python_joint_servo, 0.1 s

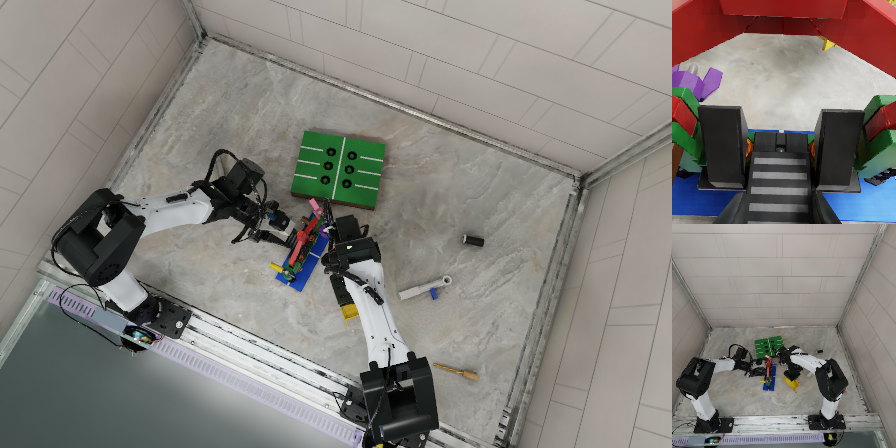R joints 37 102 74 -71 0 -5, 225 -140 85, -13 -12 -98, -67 75 0, 3. L joints -18 106 51 -10 55 59, 285 58 65, -5 -85 -52, -100 5 1, 35. Camera 128 -128 1012, 24 10 -97, 40 -92 0
right.servo_j([0.641, 1.787, 1.286, -1.238, 0.006, -0.091])
right.gripper.move(0.003)
left.servo_j([-0.320, 1.842, 0.883, -0.166, 0.962, 1.030])
left.gripper.move(0.035)

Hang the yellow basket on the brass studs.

right.servo_j([0.616, 1.872, 1.408, -1.284, -0.085, 0.189])
right.gripper.move(0.000)
left.gripper.move(0.000)
